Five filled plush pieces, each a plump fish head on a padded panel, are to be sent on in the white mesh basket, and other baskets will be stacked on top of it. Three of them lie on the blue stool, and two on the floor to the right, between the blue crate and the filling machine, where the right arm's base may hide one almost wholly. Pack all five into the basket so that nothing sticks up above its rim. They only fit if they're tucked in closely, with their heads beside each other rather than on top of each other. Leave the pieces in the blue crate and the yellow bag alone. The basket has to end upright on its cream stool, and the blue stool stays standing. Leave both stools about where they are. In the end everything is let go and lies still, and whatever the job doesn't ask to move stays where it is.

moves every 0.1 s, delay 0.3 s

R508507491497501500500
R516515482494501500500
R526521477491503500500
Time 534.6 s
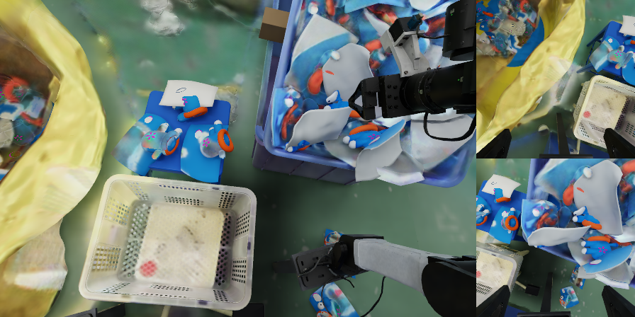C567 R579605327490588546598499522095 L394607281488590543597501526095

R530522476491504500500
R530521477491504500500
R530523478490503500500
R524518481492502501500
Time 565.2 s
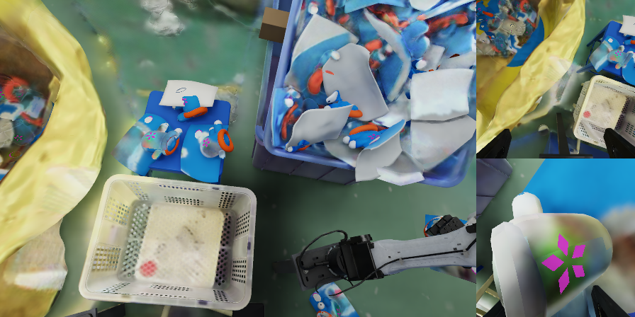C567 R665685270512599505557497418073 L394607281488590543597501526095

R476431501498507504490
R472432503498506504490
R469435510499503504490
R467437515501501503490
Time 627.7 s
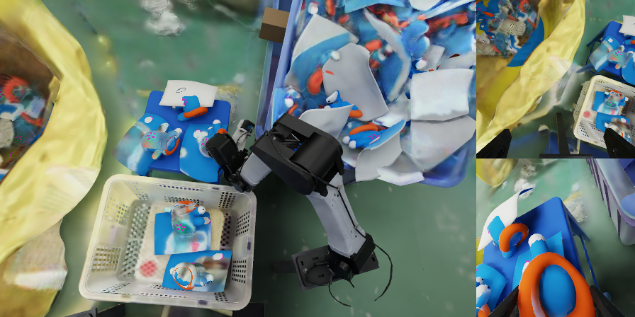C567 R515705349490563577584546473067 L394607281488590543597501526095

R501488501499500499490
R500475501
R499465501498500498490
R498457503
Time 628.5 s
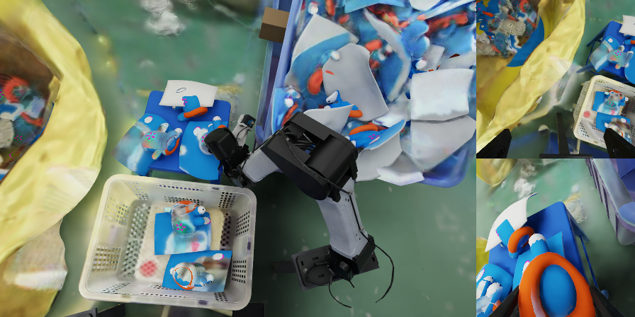C567 R515697350490565576585545472066 L394607281488590543597501526095

R494445510501500501490
R493456510502500502490
R497475507
R500486503
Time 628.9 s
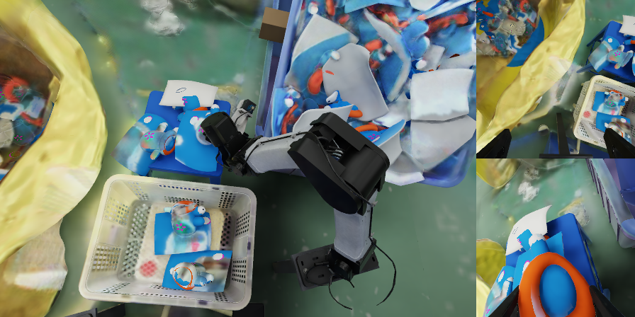C567 R513682352490565576585545473066 L394607281488590543597501526095

R502488501
R501486503
R500485503
R499485504
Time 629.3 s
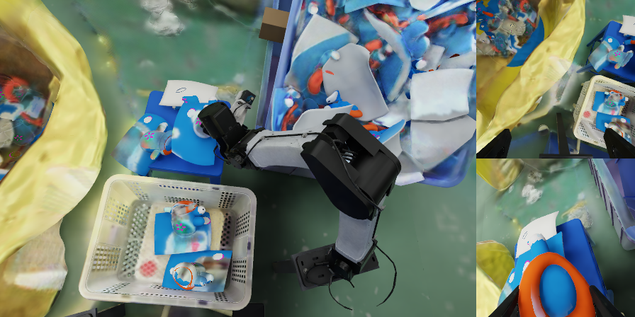C567 R511677353490565576585545473066 L394607281488590543597501526095

R499485504
R498487504
R498492502
R499498500
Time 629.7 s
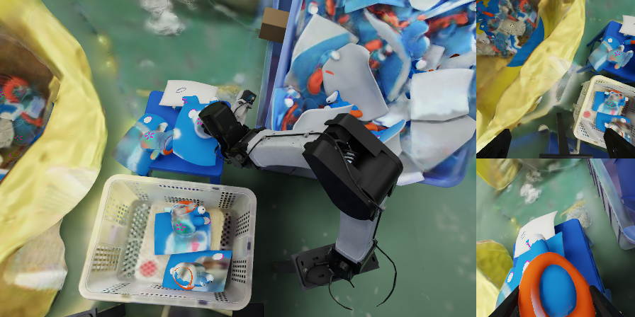C567 R512676353490565575585545473066 L394607281488590543597501526095

hold
hold
hold
hold
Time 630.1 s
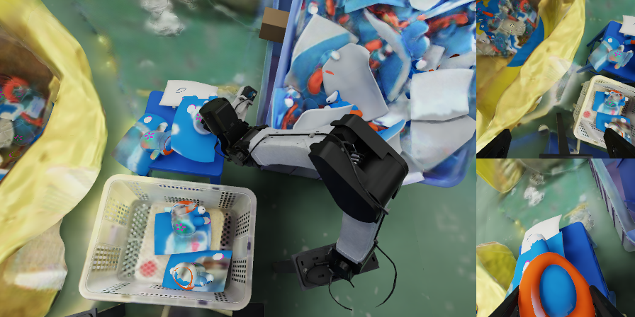C567 R511673354489563577584547473066 L394607281488590543597501526095

R492496491499496498490
R485490482499492496490
R479482476500488495490
R474475473501486495490
R473475471501485494490
R473479470501485493490
R480487475501488493490
